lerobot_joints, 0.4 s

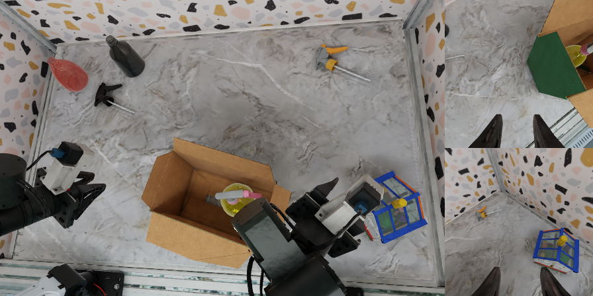R joints 37 59 73 -82 57 72, 218 -316 301, 67 -55 -50, -68 -72 -12, 44. L joints -31 69 85 -72 4 4, 232 149 289, 44 -36 -82, -60 -80 3, 33. Camera 146 -210 844, 27 18 -95, 4 -98 -17
{"right_j1.pos": 36.8, "right_j2.pos": 58.7, "right_j3.pos": 72.9, "right_j4.pos": -82.0, "right_j5.pos": 57.2, "right_j6.pos": 71.9, "right_grip.pos": 48, "left_j1.pos": -30.7, "left_j2.pos": 69.3, "left_j3.pos": 84.7, "left_j4.pos": -71.5, "left_j5.pos": 4.4, "left_j6.pos": 3.9, "left_grip.pos": 35}

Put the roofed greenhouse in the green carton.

{"right_j1.pos": 18.7, "right_j2.pos": 57.9, "right_j3.pos": 67.5, "right_j4.pos": -73.0, "right_j5.pos": 52.1, "right_j6.pos": 60.7, "right_grip.pos": 49, "left_j1.pos": -20.1, "left_j2.pos": 63.4, "left_j3.pos": 81.4, "left_j4.pos": -74.6, "left_j5.pos": 1.4, "left_j6.pos": 0.7, "left_grip.pos": 35}
